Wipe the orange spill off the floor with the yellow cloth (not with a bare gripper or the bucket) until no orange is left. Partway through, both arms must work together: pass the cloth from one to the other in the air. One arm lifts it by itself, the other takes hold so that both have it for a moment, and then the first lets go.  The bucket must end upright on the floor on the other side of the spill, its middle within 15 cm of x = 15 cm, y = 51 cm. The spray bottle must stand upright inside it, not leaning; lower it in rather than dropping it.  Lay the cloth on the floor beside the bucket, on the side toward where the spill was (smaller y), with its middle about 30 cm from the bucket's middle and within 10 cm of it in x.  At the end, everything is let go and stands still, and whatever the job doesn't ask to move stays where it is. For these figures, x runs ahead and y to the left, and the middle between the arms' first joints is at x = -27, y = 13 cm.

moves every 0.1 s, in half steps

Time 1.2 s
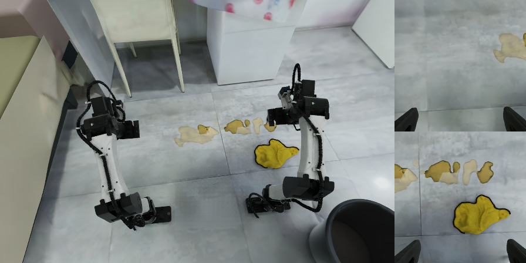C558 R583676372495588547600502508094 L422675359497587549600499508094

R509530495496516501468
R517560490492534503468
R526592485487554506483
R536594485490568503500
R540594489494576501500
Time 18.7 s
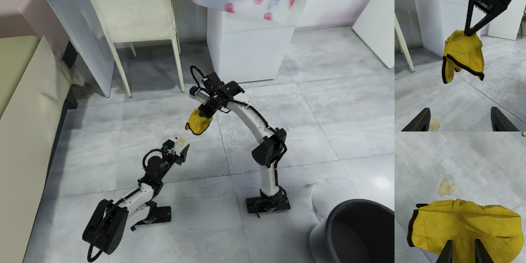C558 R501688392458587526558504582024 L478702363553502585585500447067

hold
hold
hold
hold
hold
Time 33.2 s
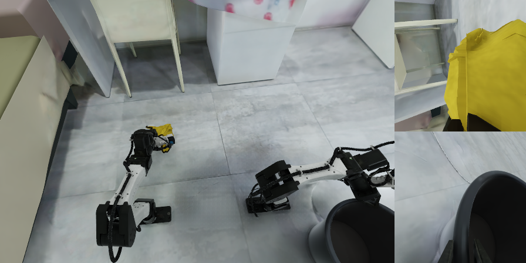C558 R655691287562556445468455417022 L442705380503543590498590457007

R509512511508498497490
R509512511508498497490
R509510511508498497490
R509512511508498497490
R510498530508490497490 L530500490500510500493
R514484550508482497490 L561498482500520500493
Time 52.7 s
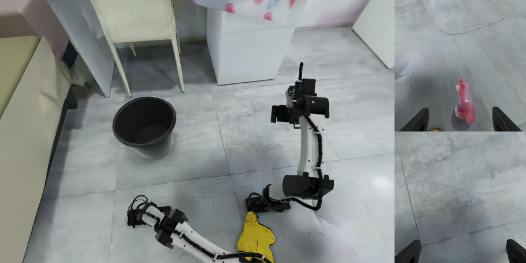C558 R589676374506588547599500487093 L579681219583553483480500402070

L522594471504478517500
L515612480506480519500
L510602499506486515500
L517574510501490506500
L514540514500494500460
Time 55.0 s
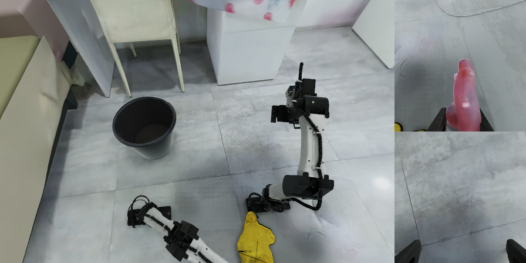C558 R589676374506588547599500487093 L583702215580560493490502401031

L496496501
L496496499
L498496500
L498496498
L500496498
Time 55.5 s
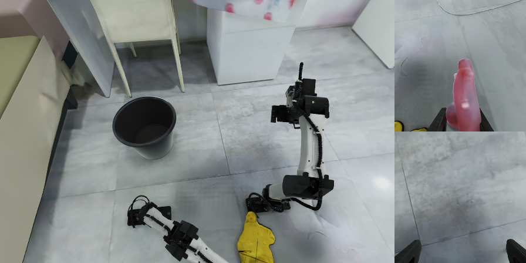C558 R589676374506588547599500487093 L583702215579561493490502401030

L500496498
L500496498
L500496498
L500496498
L500496498
L500496498
L500496498
L502496500
L491468509
L482442518
L455428551498512498490
L434414584497522494490
L425402613496526487490
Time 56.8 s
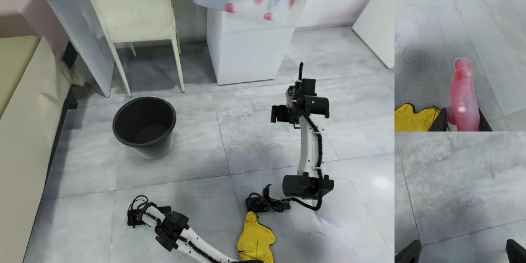C558 R589676374506588547599500487093 L573702221572569489483502402029

L438390615491530479472
L454394605490530470472
L455410593490532470472
L451426598493514473490
L445436608495494473490
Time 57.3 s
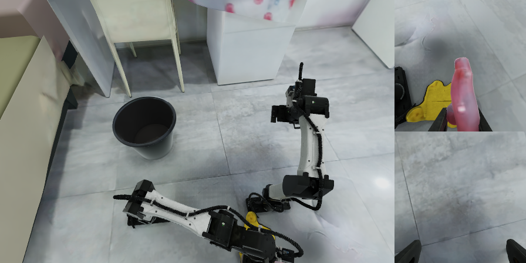C558 R589676374506588547599500487093 L553689251569569478471498404028

L444442622497480473490
L444446632499472474490
L451450643501468476490
L452458649503466480490
L455468655504460484490
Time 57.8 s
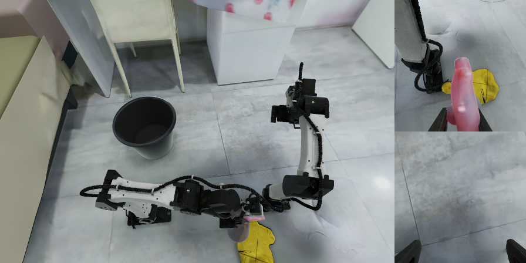C558 R589676374506588547599500487093 L537682280576564493492498400028

L457476658504456488490
L463478660505452491490
L466478663505450491490
L471466662507448491490
L471454662507448491490
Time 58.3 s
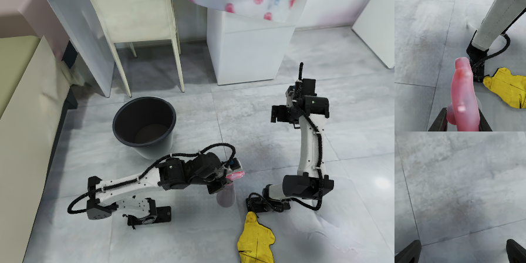C558 R589676374506588547599500487093 L525681313573566520527498404028

L471422656510452489490
L477388656512456487490
L485366647512460487490
L484370639511464491490
L470378623509464495490
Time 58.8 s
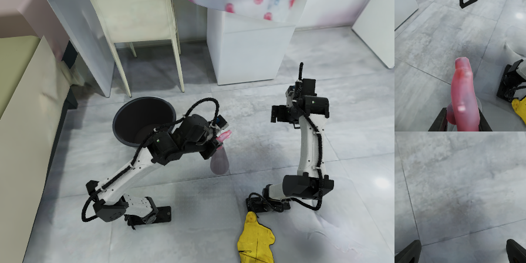C558 R589676374506588547599500487093 L516659341566561543556499417028

L457384615508464497490
L436386602515462490490
L423388595522462485490
L402398584527460481490
L392394583533458478490
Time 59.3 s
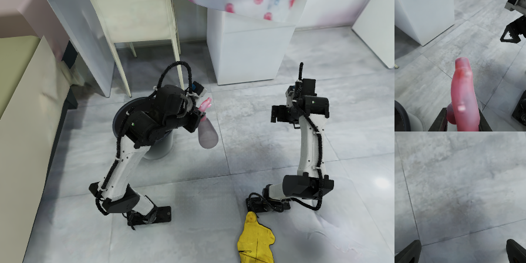C558 R589676374506588547599500487093 L498638357556554563575499434028

L378408585531454482490
L363408577530452484490
L350412567530450488490
L345426560527450492490
L343446558525450495490
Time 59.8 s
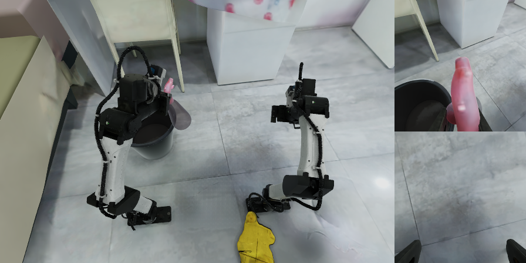C558 R589676374506588547599500487093 L466631370531548582594498466028

L343456560522450499490
L345458562522452501490
L348462569522452503490
L374462566522462503490
L400462569522470505490
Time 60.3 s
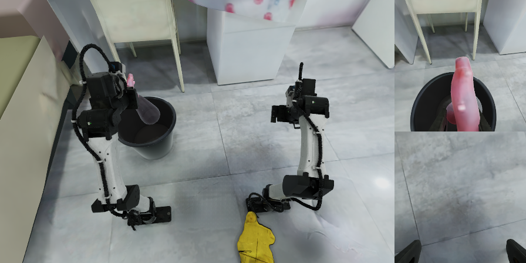C558 R589676374506588547599500487093 L435631375501548588600498500028

L443460563522484505490
L471456555524494505490
L488452547523498507490
L490450543525500507490
L488452543523498507490
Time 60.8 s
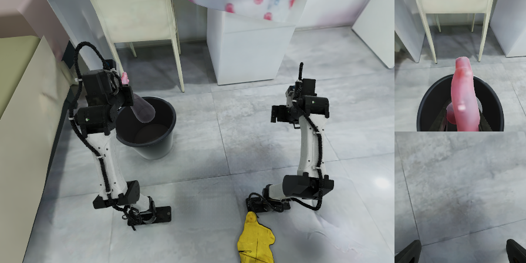C558 R589676374506588547599500487093 L431631377498548588600498504028

L488458543521498507490
L488458543522498505490
L489458535522498505490
L491456525522498505490
L492458515522498505490
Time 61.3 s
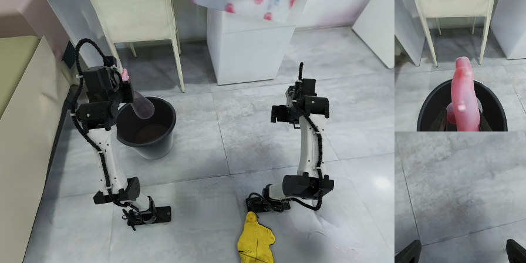C558 R589676374506588547599500487093 L430629382497546589600499503028

L494464511518498502490
L495474507512498502490
L498486502506498501490
L498494498
L498496498
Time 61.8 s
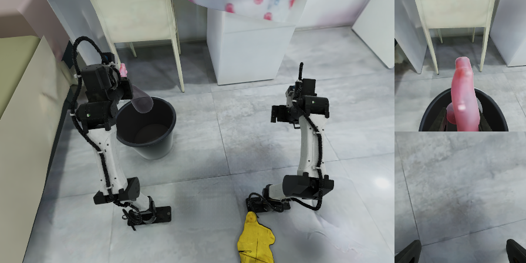C558 R589676374506588547599500487093 L430626383497540592600500503028

hold
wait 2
L500506500
L500506500
L500506500
L499538510492500499490
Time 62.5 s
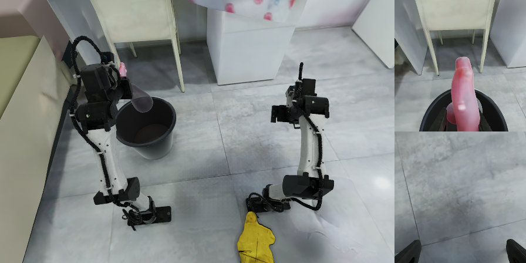C558 R589676374506588547599500487093 L430625383497539592600500503028

L497568520488500498490
L497618536480500499490
L499640540476500499490
L500640542480500499490
L498630542484500502490
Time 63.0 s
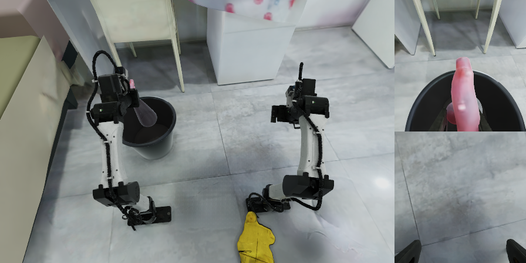C558 R589676374506588547599500487093 L428654391497558582600499505028

L502626533492500501490
L505628525496502501490
L508634513
L507630505508502503490
L508594501512502502490
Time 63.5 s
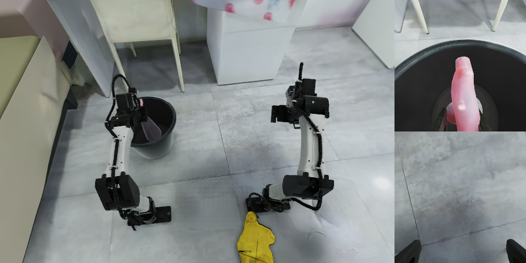C558 R589676374506588547599500487093 L428685395497566575600499505028

L508560501516502502490
L507526505518502502490
L508518501518502502490
L510520497512502502490
L515528494508502501490
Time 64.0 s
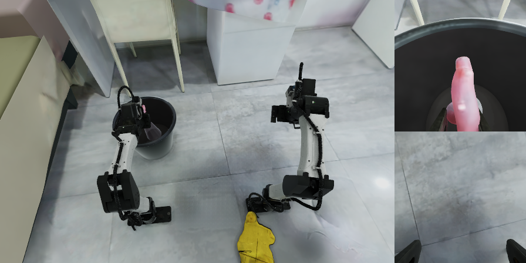C558 R589676374506588547599500487093 L428698396496563578600500505028

L525526491506502501490
L534522490
L528520486
L518522482
L509522479495500495490
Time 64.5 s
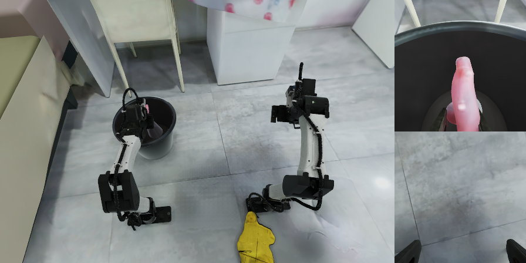C558 R589676374506588547599500487093 L431699398496558581600502504028

L509522479493500495490
L509522477493500495490
L509522477493500495490
L509522479493500495490
L508522483492500497490
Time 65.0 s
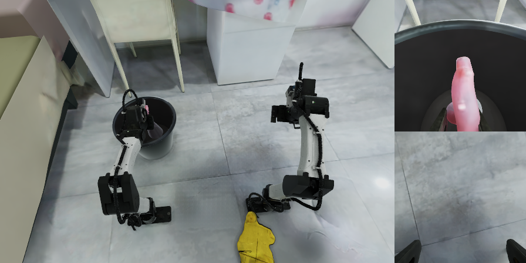C558 R589676374506588547599500487093 L431699397495558582600501505028

L506522487490500497490
L504522488490500499490
L503520490490500499490
L503520490492500499490
L503520490492500499490
L501520490492500499490
